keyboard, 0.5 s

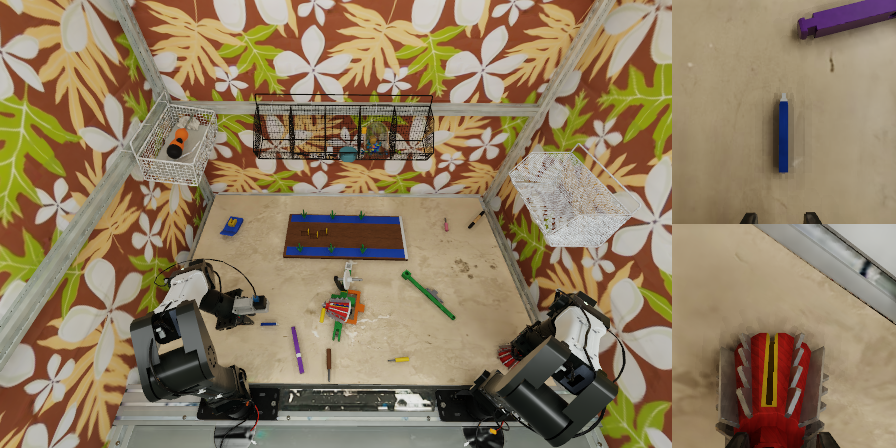R 497 809 221, -1 100 -1, -84 -2 -54, 32. L -238 819 314, 49 87 2, 3 1 -100, 23. Camera 874, 1 78 63, 100 -1 0

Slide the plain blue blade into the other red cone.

R> a1 L> d5 f13
